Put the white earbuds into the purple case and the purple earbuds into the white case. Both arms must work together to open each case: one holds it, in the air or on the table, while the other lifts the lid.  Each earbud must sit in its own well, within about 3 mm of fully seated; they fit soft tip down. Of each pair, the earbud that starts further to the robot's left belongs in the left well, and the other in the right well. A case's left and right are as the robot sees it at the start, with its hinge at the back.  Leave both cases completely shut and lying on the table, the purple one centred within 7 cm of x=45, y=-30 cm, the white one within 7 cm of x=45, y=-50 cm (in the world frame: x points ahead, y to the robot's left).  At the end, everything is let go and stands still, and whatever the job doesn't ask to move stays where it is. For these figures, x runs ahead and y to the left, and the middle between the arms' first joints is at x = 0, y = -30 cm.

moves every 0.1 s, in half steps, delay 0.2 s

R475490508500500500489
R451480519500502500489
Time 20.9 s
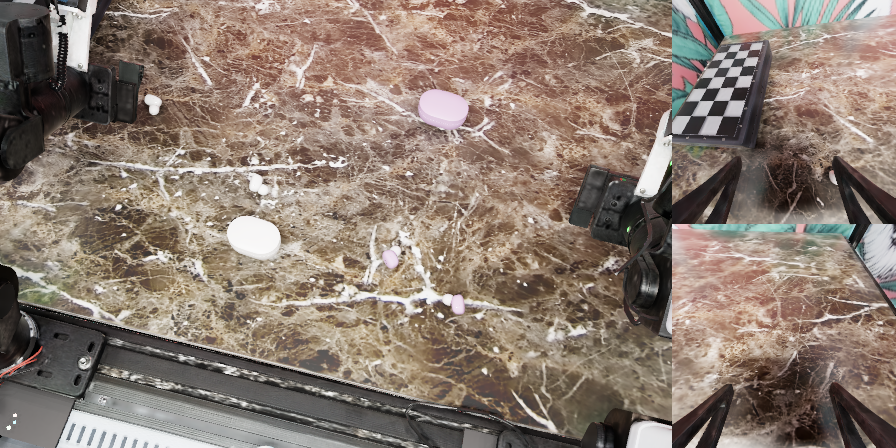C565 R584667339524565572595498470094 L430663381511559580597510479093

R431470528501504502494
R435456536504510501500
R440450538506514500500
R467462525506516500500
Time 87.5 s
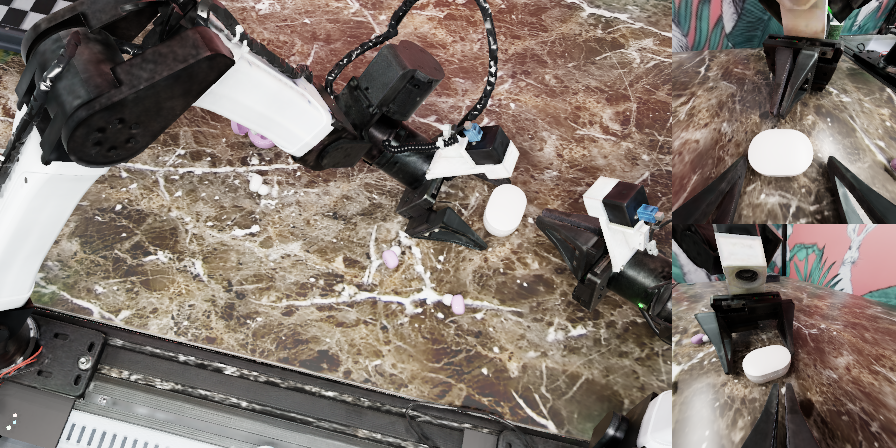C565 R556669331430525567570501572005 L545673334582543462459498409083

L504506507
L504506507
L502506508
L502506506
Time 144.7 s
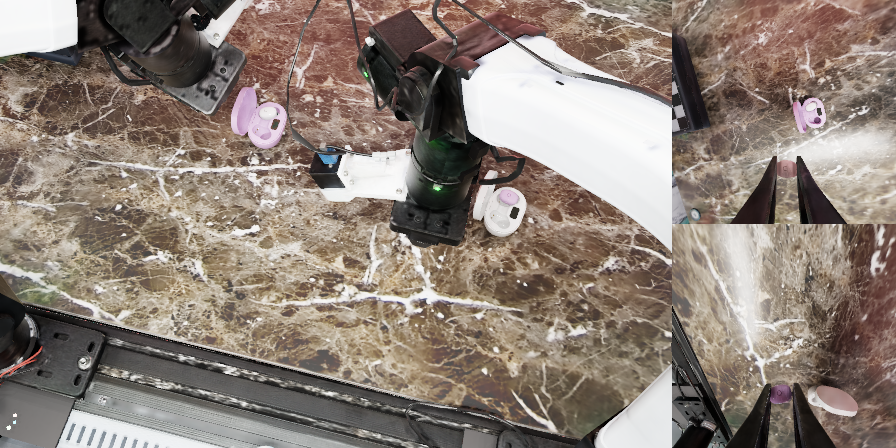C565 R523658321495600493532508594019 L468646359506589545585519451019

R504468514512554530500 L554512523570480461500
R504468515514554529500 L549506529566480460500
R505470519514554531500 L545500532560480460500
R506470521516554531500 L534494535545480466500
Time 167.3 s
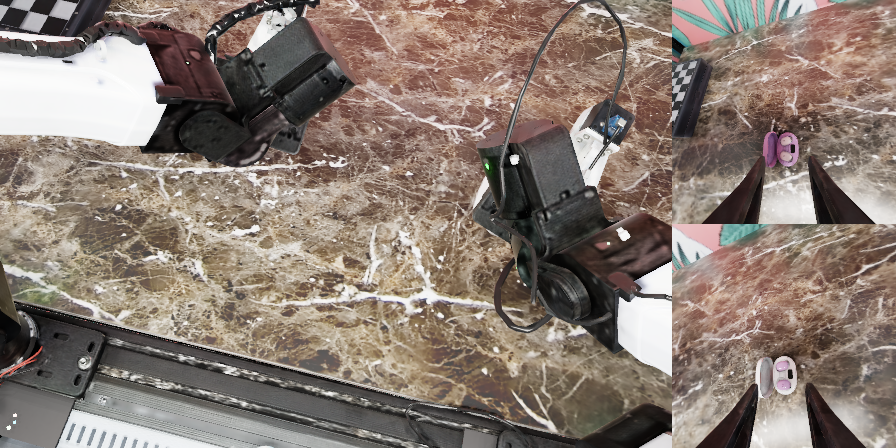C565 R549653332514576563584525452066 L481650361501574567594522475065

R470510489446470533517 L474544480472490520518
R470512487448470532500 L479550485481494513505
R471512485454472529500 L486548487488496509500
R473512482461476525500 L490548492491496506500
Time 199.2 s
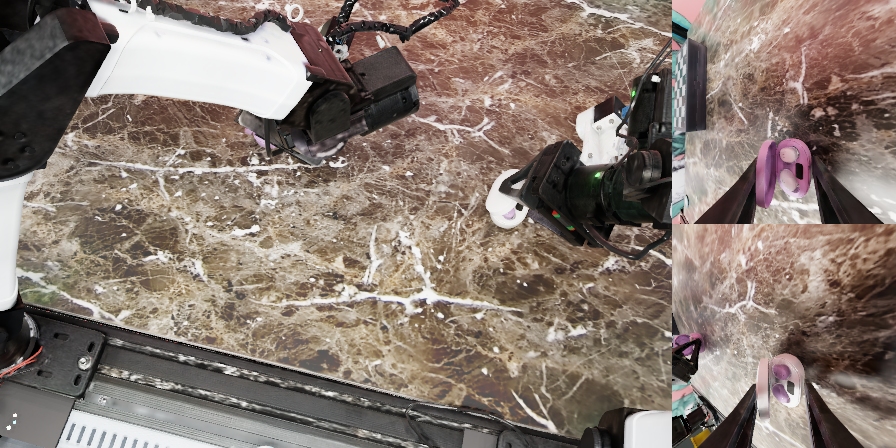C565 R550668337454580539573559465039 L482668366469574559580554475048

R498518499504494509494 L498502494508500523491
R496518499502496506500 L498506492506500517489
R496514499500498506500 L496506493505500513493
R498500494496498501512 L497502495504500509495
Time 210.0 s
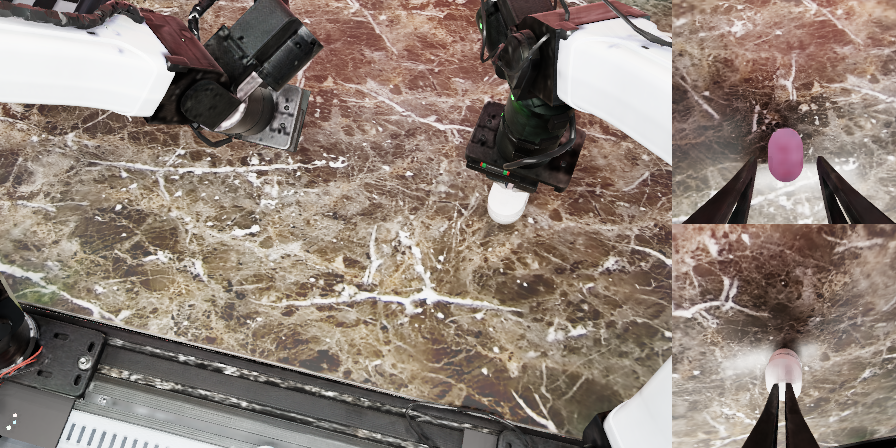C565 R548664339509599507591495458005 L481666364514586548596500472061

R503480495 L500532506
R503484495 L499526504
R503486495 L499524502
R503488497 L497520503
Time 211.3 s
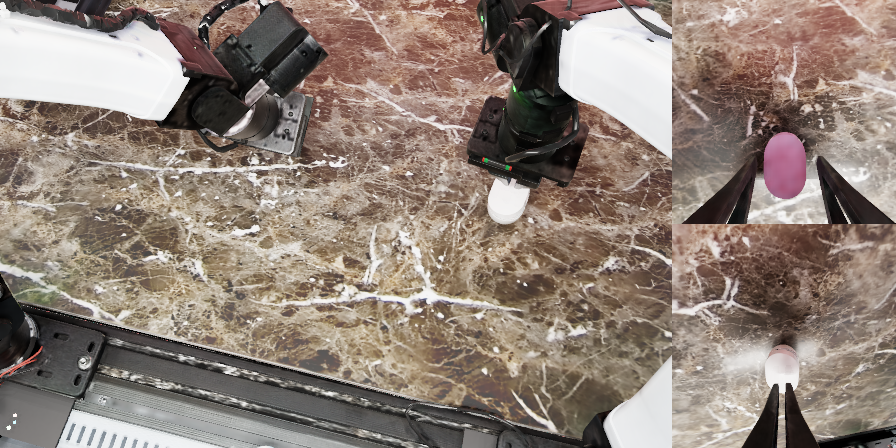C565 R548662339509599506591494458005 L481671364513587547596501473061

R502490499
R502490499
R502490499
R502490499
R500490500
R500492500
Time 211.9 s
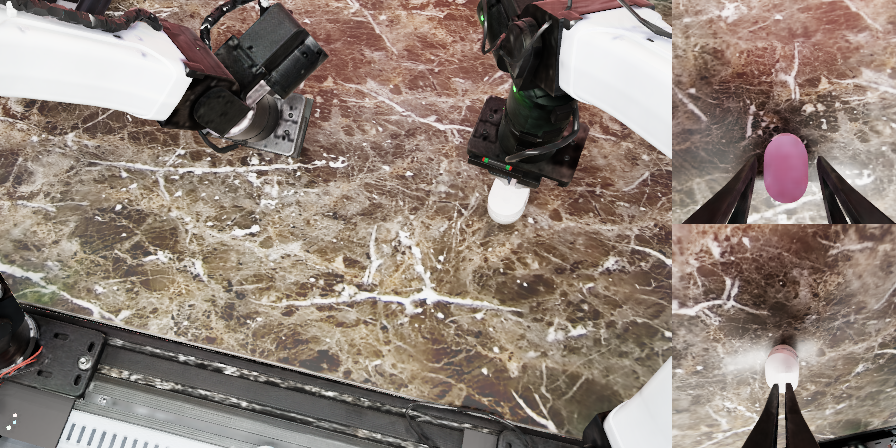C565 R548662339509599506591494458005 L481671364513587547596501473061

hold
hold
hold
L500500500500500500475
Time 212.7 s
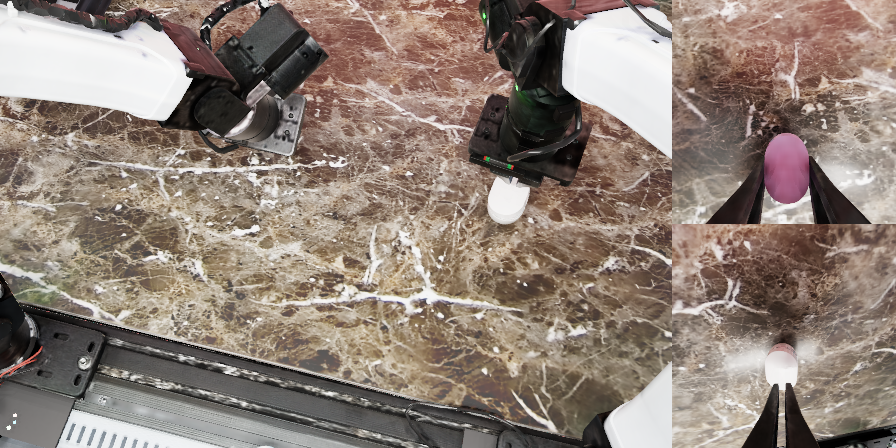C565 R548661339509599506591494458005 L481671364513587547596501473041

hold
R502498499508494498500 L500500500500500500506
R506496498514486496500
R509494496523474492500 L500486500
R513500495527464491500 L500472500
R514504498530458490500 L500450500
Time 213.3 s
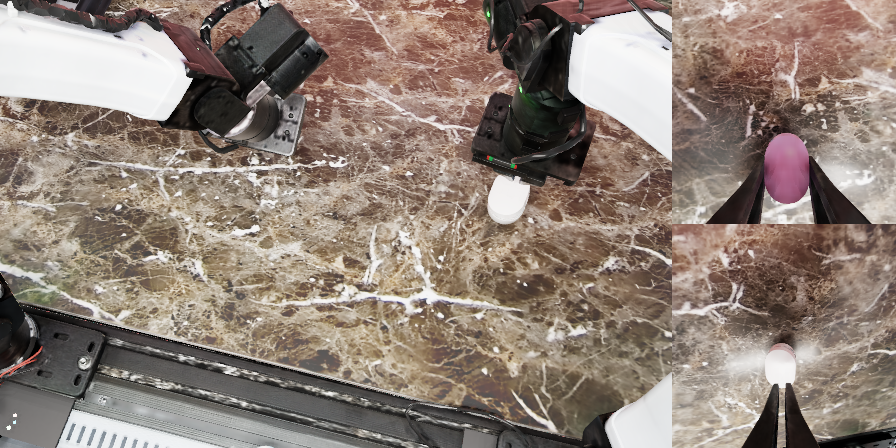C565 R549658338510599513592496461005 L481671364513587547596501473041

R513504503535454491500 L500430500
R511504510535458493500 L526432520
R507504513534460495500 L554442542505498495500
R507504519532466496500 L569462550
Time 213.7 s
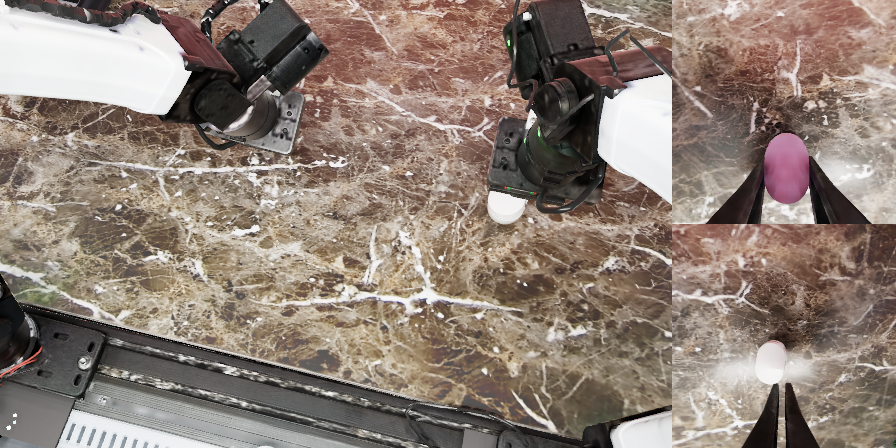C565 R551658335509595529598497480005 L481668364511588545596502473041

R506506517531466498500 L569486550
R504506515529466501500 L564496547
R500504515528466503500 L566490547
R496504516530464505500 L571486550502496499500
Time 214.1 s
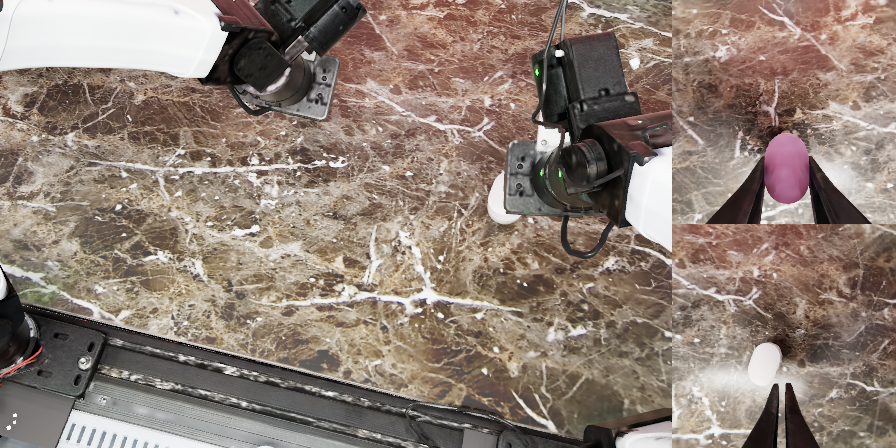C565 R554658335507590543600496494005 L492665373512588546596501473041

R493504514531462506500 L571488550
R493504512529462507500 L566492547
R493502514534458510500 L559500543
R493502514538452511500 L551504538501496502500
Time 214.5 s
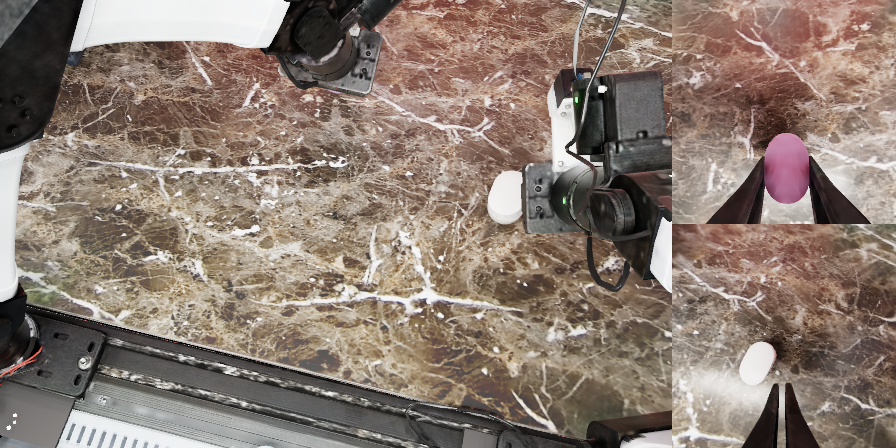C565 R557658334500585553600496506005 L504666382513587547597500474041

R492504510541448514500 L533510524
R487498512545442515500 L515514511
R481494515548440517500 L502510501
R479492514548438518500 L504506501
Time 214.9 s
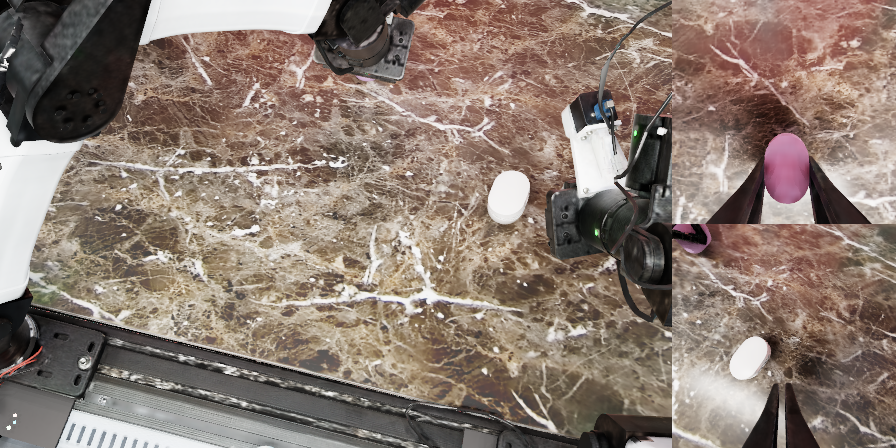C565 R561661332487577563598499521005 L510670386512588546597500475041

R476492510549436520500 L504506501
R475496507549434522500 L504508501
R471496501548434525500 L502506501
R470494497550434526500
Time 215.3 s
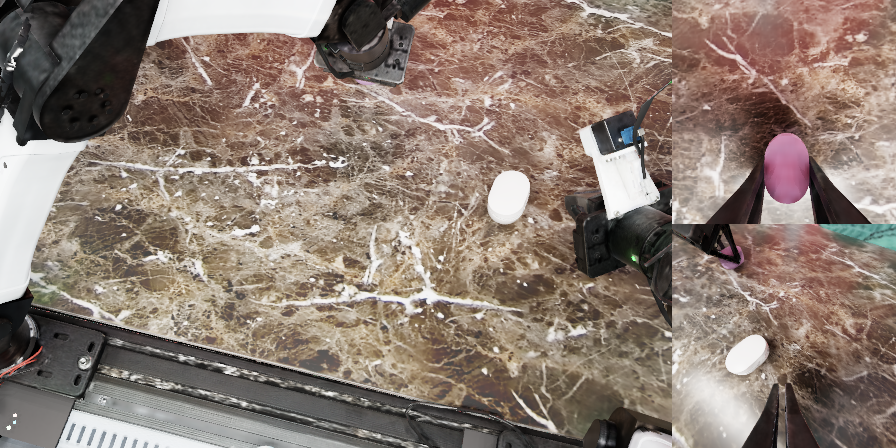C565 R564663333467564569591503541005 L510671386512588546597500475041

R470490495548440525500
R473482499545448521500
R476472504542458518500 L498502501502498501522
R480474501535466516500 L498500501502498501522
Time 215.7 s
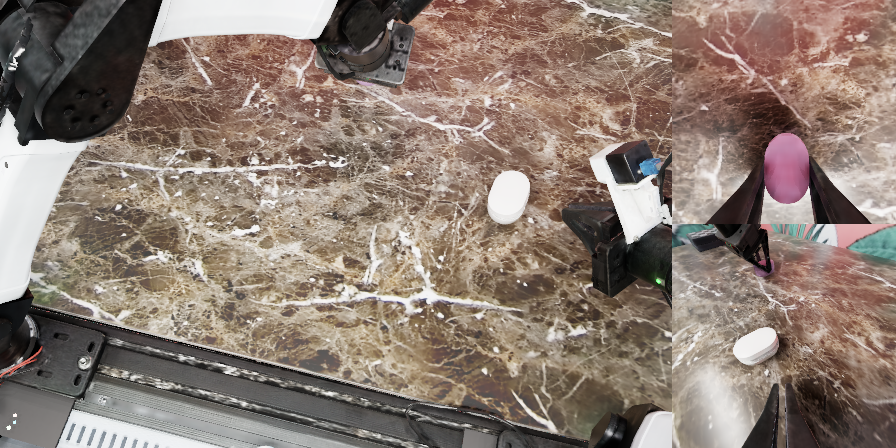C565 R563666332445551567579506561005 L511671386512588546597500475041

R478482493522476515500 L498500501501498502514
R477486490514484515500
R479488489510488516500 L498482499
R481490490506492515500 L497462497
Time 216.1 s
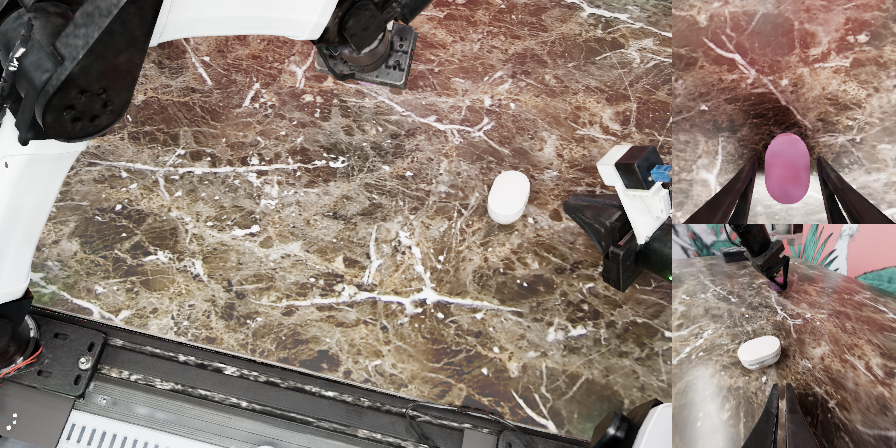C565 R563664334438543566572498569005 L511672386512588546597500476061

R483492492506492515500 L497442490
R483494492504494515500 L499426488
R483494492504494515500 L503412489
R483494492504494515500 L504410491507500496500
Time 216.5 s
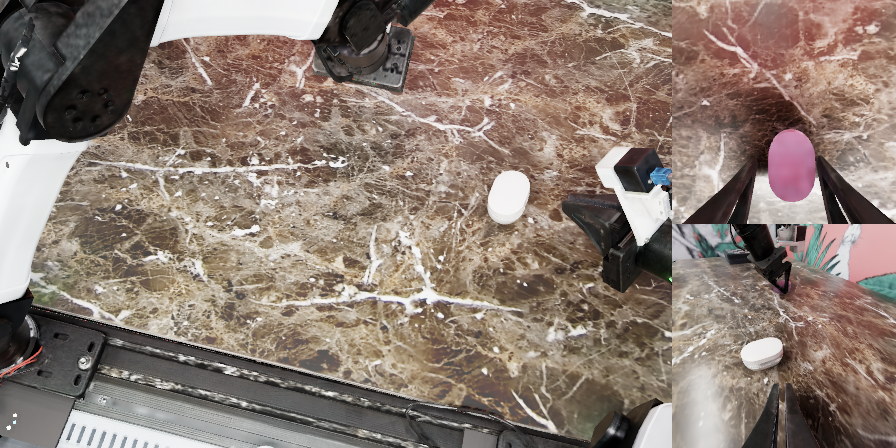C565 R562664333437542565571497570005 L509672385509589544597502477061

R483494492504494515500 L504406493509500496500
R483494492504494515500 L505410495509500494500
R483494492504494515500 L505416495509500494500
R483494492504494515500 L505420495507500494500
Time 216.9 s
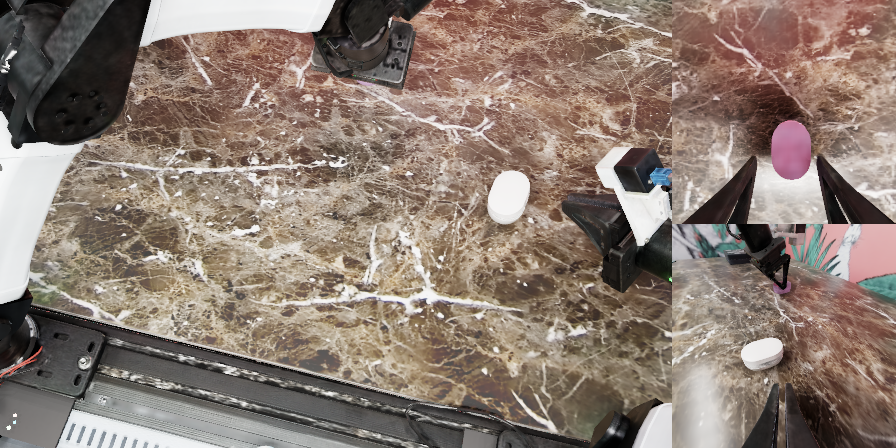C565 R562664333437542565571497570005 L509667384508589544597503476061

R486494493504494514500 L505422495507500494500
R490494494503496510500 L505422495507500494500
R493496496502498506500 L505420495509500494500
R495498495 L505422497509502494500
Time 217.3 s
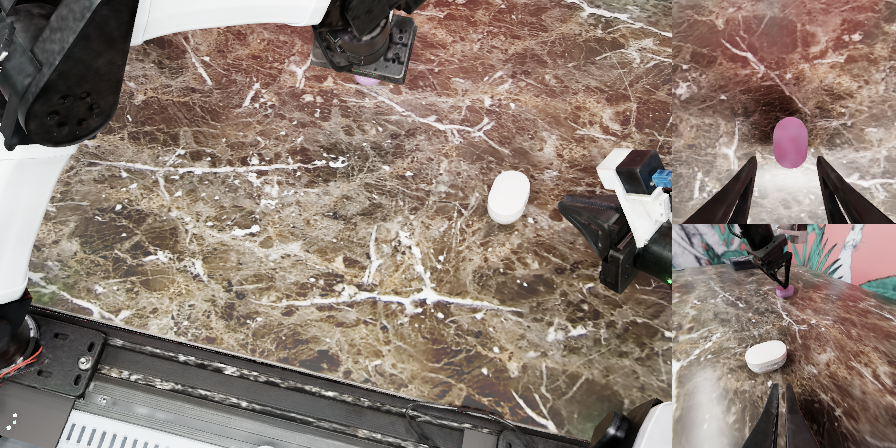C565 R561664333434538565570500572005 L509665383508590544597503477061

R495498495 L506426498509502494500
R495498495 L506432500509500494500
R495500495 L506436500509500494500
R495500495 L506438500509500494500
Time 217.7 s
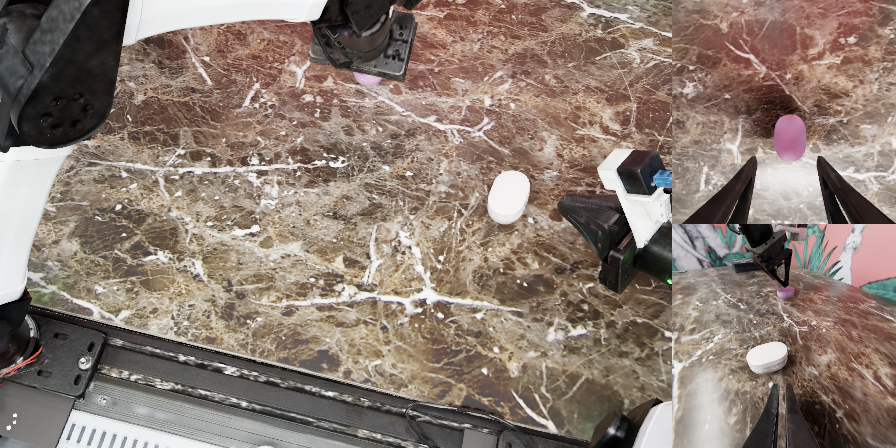C565 R561663333434538565570500572005 L509663382508589544597503476061

R495498495 L506438500509502494500
R495498495 L506438500509502494500
R495500495 L506438500509502494500
R495500495 L506438500509502494500
R495498495 L506438500509502494500
R495500495 L507444502507502494500
R495500495 L505462503505500495500
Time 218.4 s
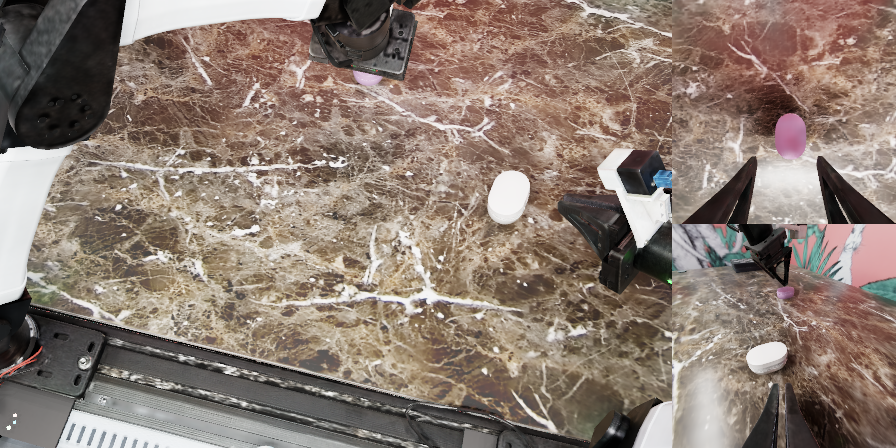C565 R561663333434538565570500572005 L509660382509589545597503476061

R495500495 L501490502
R495500495 L495510497
R495500495 L495512497
R495500495 L498512499
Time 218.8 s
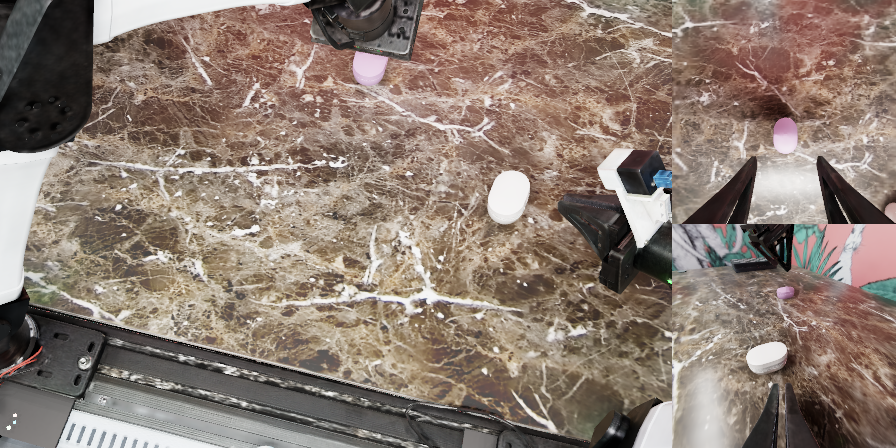C565 R561663333434538565570500572005 L510653383512587548597500476061

R495500495 L498512499
R497500497 L498512499
L498512499
L498512499
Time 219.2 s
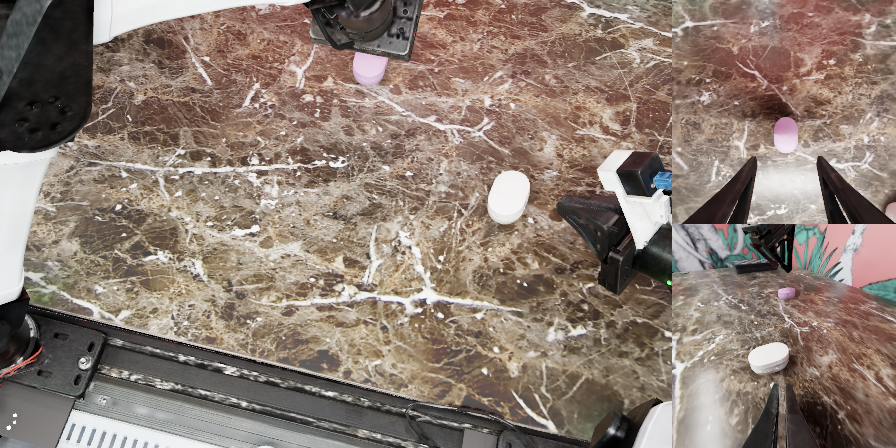C565 R560663333433537564569501572005 L510653383512587548597500476061

L498512499
L498512499
L498512499
L498512499
L498512499
L498512499
L502512493502510501521
L505512488504518501521
L513512480508532500511
L523498476513544495500
L534486473517552487500
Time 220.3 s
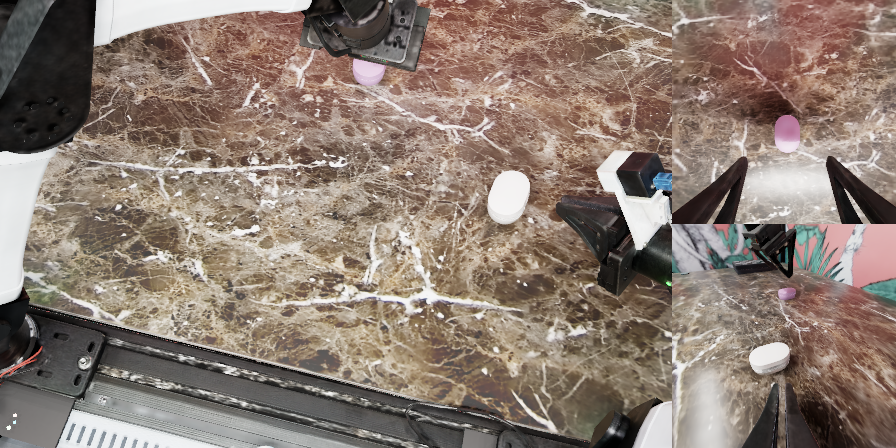C565 R560663333433537564569501572005 L509657381511587547596503471081

L544482472516556483500
L553482472516558481500
L554486469515560479500
L553490466515560479500
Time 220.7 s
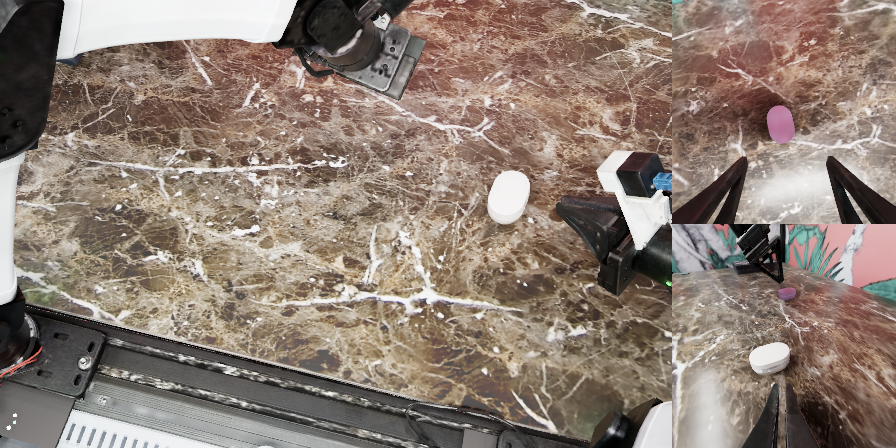C565 R560663332433537564569501572005 L510657376524584549587504450081

L554488461513562478500
L558482462514562476500
L560480460514562476500
L557478456514562474500
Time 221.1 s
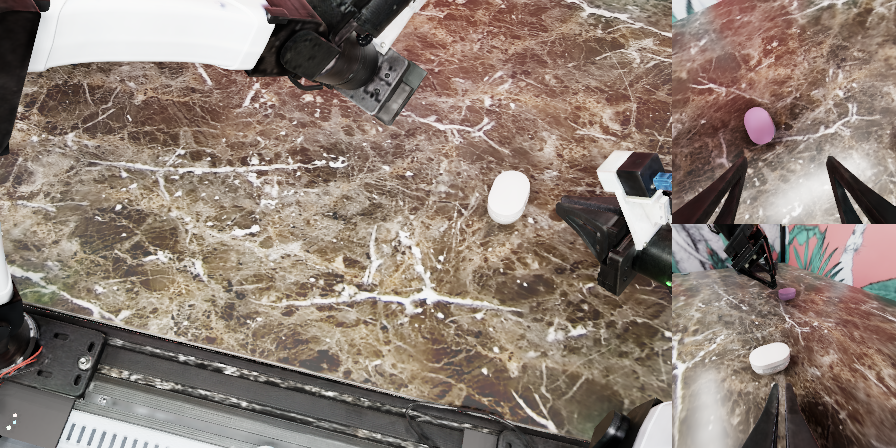C565 R560663332433537564569501572005 L514658371540581544571502430081

L558478454511564472500
L556478452511564472500
L556476452511564470500
L552478453509562471500
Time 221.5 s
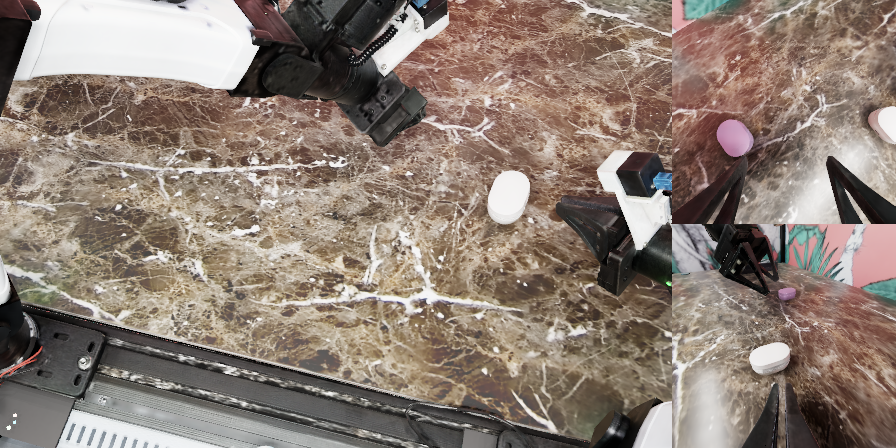C565 R560663332433537564569501572005 L519659365556576534551501414081

L549476452508562469500
L549478452506562469500
L545484449505564470500
L541492452503564470500
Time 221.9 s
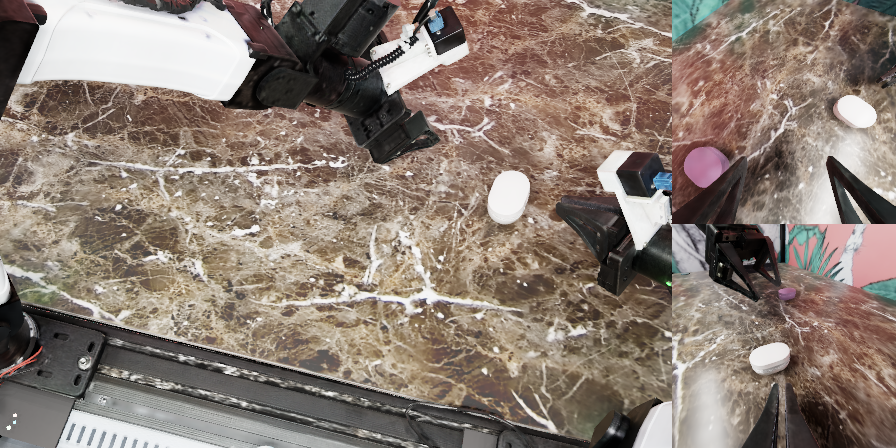C565 R560663332433537564569501572005 L525658358569570519526500403081

L537504453501562473500
L535514454498562476500
L535514452495564474500
L538504457497564472500
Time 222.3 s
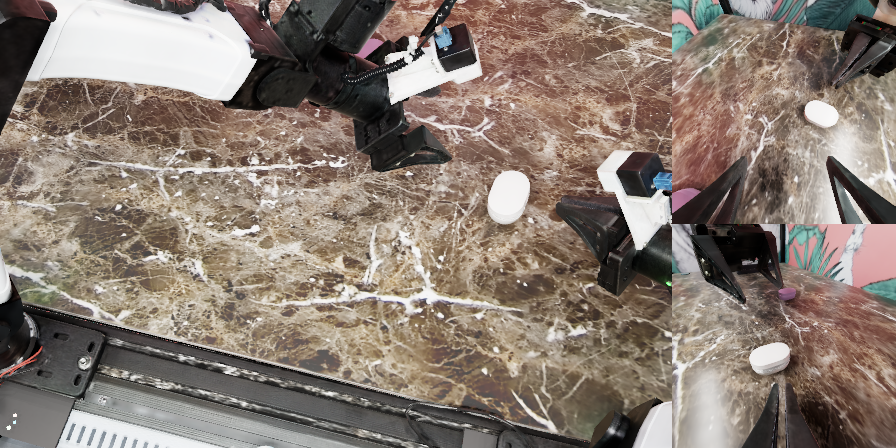C565 R560663332433537564569501572005 L529658351578563499500499400081

L536496457496564470500
L527494468496548476500
L517500469493542481500
L509504471492538484500
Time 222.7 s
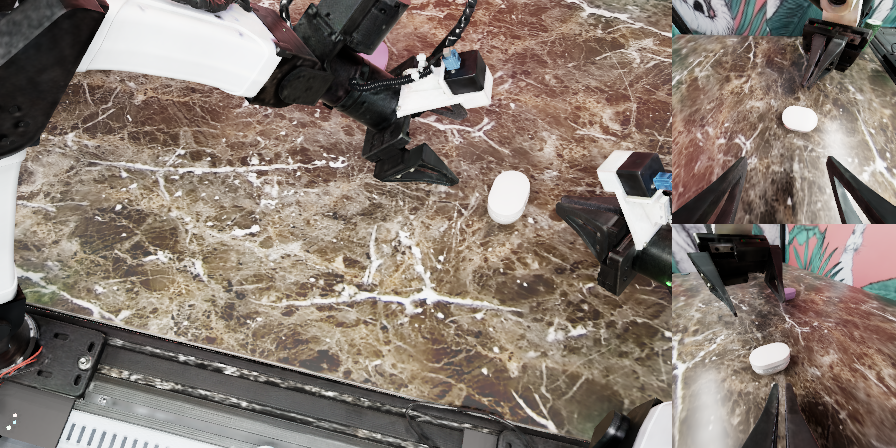C565 R560663332433537564569501572005 L535658347580556479475499403081

L510514477492530486500
L508520481491522490500
L509522485492516492500
L508514490494512491500
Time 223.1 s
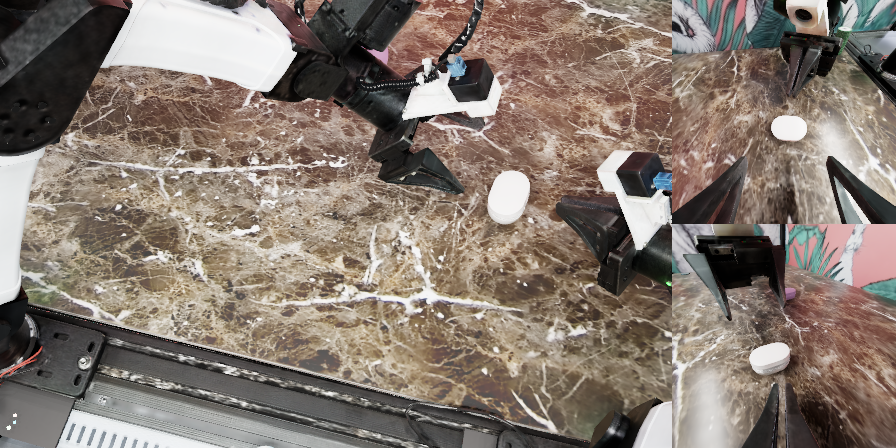C565 R560663332433537564569501572005 L536659344580552470465499406081

L512512491494512491500
L514512490496510491500
L514512490496510491500
L510512491496510491500
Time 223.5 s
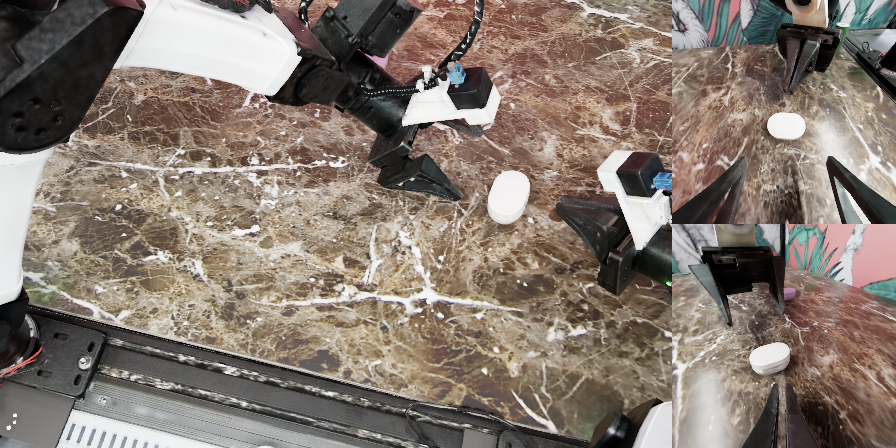C565 R560663332433537564569501572005 L536661344579553469464498407081

L510510491496510491500
L510508491496510491500
L510508491494510491500
L510506491496510491500
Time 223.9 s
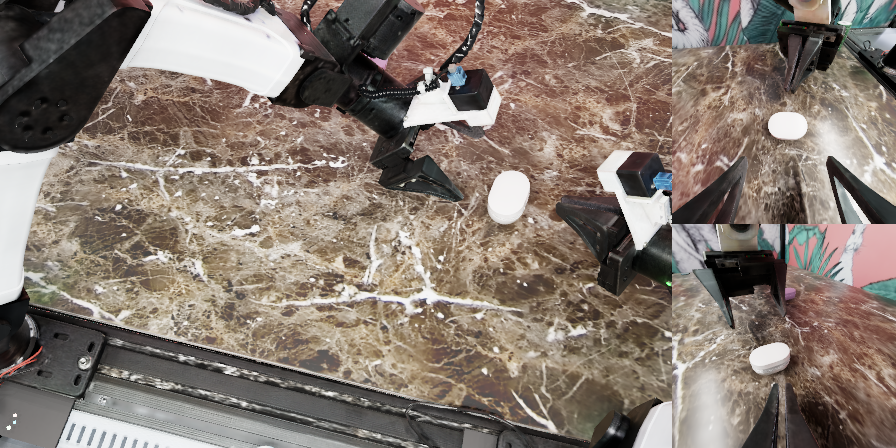C565 R560663332433537564569501572005 L537662344579552469464499407081

L510504491496510491500
L510502491496510491500
L510502489496510491500
L510502489496510491500
L510502489496510491500
L510502491496510491500
L510504489496510491500
L508502490496508493500
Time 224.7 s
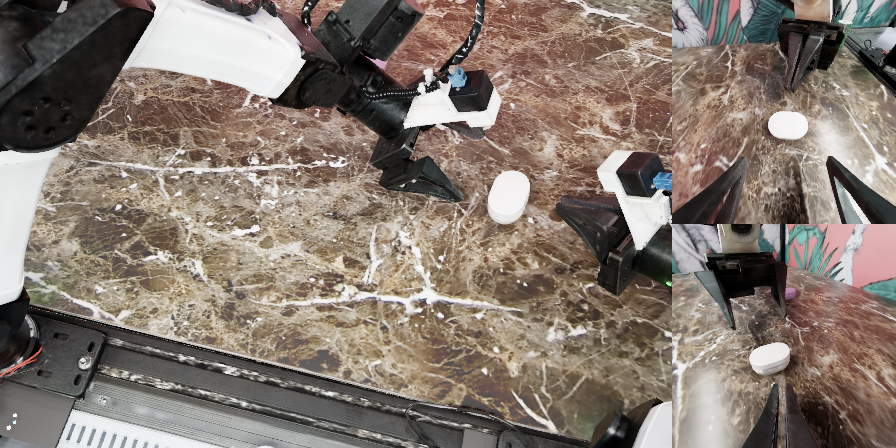C565 R560663332433537564570501572005 L537663344579552468464499407081

L506500490496508493500
L506500490496508493500
L506500490494508493500
L504500491494508493500
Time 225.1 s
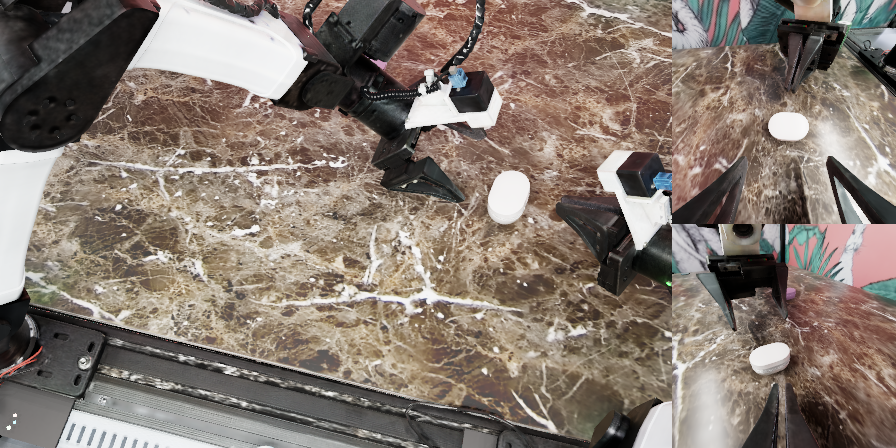C565 R560663332433537564569501572005 L537663344579552468463499407081

L504502491494508493500
L504502491495508495500
L504502491497508495500
L504502491495508495500
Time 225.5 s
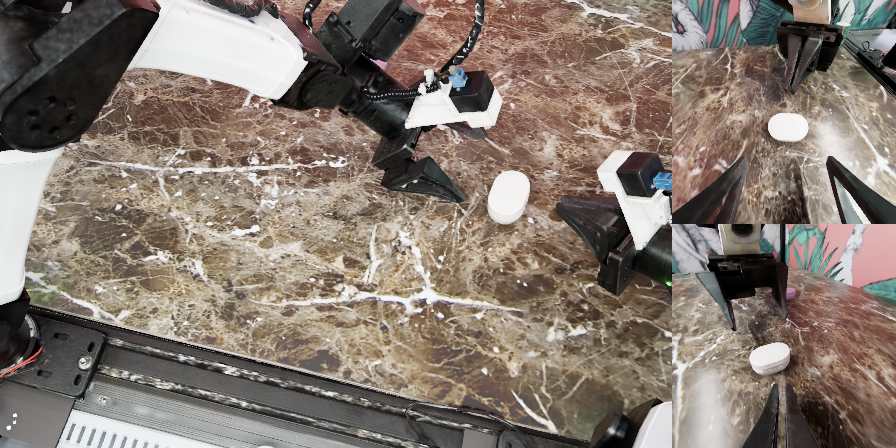C565 R560663332433537564570501572005 L538662344580551468463499407081

L504502491495508495500
L504502491495508495500
L502504491495506495500
L502504491495506495500
L502504493497506495500
L502502493497506497500
L502504493497504497500
L500504494497504497500
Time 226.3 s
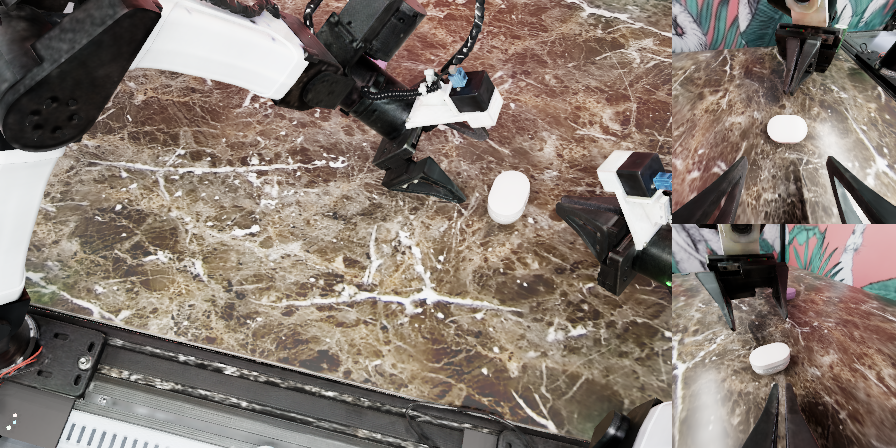C565 R560663332433537564569501572005 L538663343580550466462499408081

R495508503505500505500 L512512491497504495500
R487514505511500512500 L521522486497504495500
R484520508512498513500 L532532481494504493500
R485516512513498511500 L536532480494504493500
R491504521516498506500 L537524484496502491500
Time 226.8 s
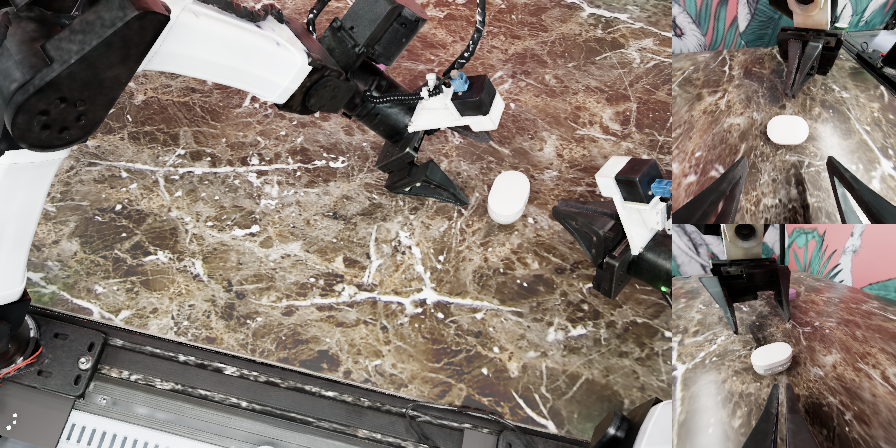C565 R559666331432533565570504571005 L540666342580550466461499408081

R492498519515498502500 L530510490497502490500
R494496516513498501500 L526506495497502490500
R495496514510498499500 L520506499498500492500
R492500510508498500500 L518512497496500493500
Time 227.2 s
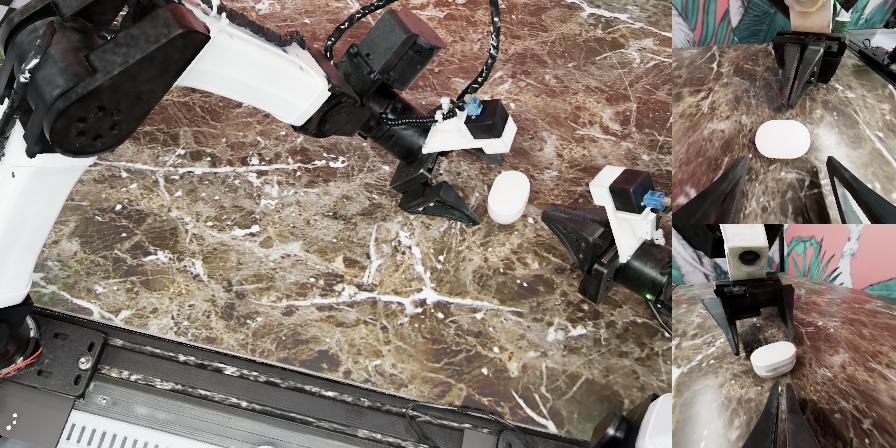C565 R558667333431527567570503571005 L544670340580548464460498408081

R492504508 L515516494497500495500
R493504506 L513512493
R495502505 L513512493
R495502505 L511512495498502494500
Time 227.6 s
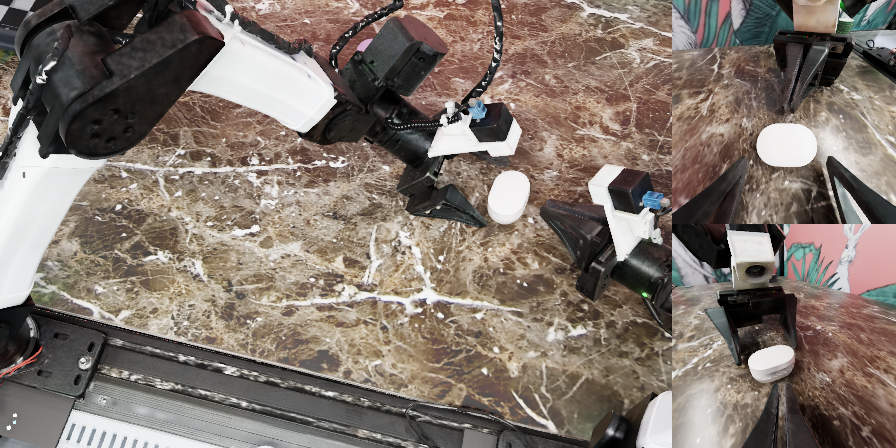C565 R557667334431525568570502571005 L545672340581546464460498408081

R495504503 L510512497
R494506502 L506510498
R494506502 L506502498
R494506502 L504502499
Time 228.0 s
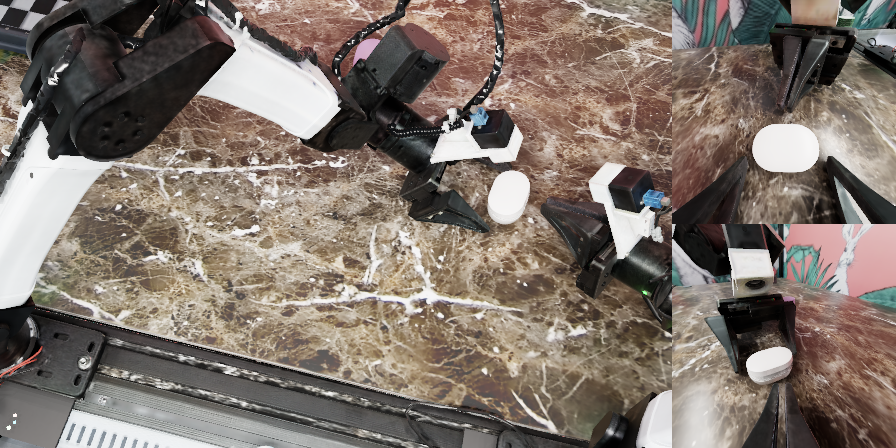C565 R558667334431525568571501571005 L546673339582545464460499408081

R494506502 L504502499
R494506502 L503502497
R494506502 L503504497
R494506502 L503504497
R496504501 L503504497
L503504497
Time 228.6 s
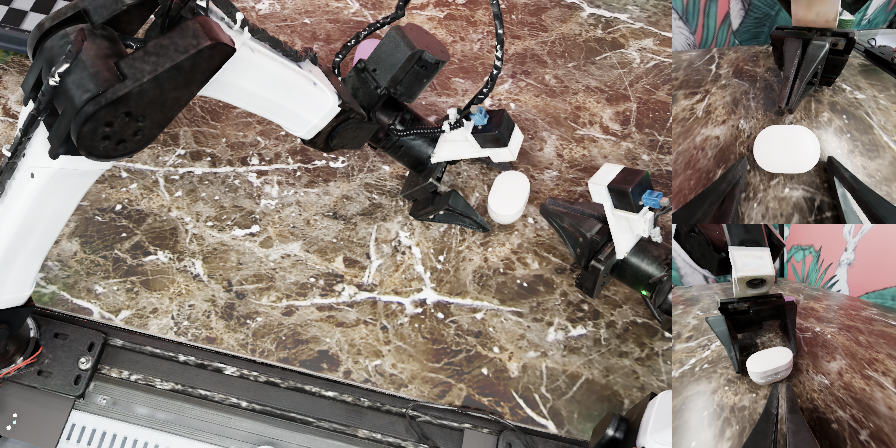C565 R557667334431525568570501571005 L546673339582545464460499408081

L503504497
L503502497
L501502496
L499502496
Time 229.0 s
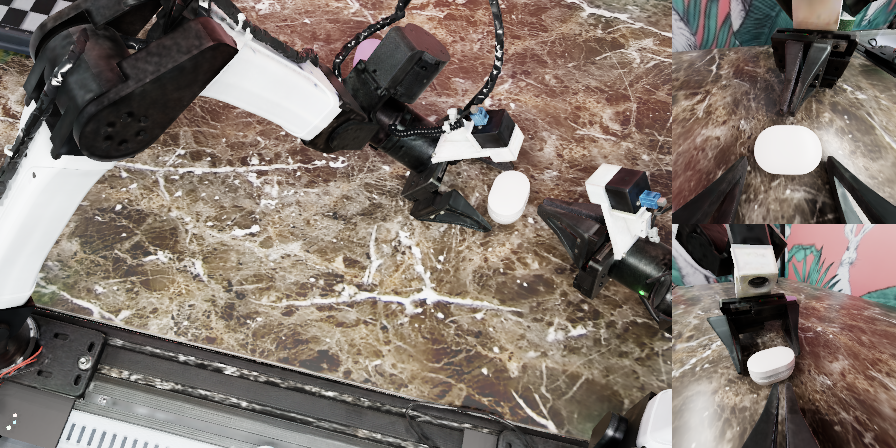C565 R557668334431525568570501571005 L547673340582544464460500408081

L499502496
L499502496
L499502496
L499502496
L499502496
L499502496
hold
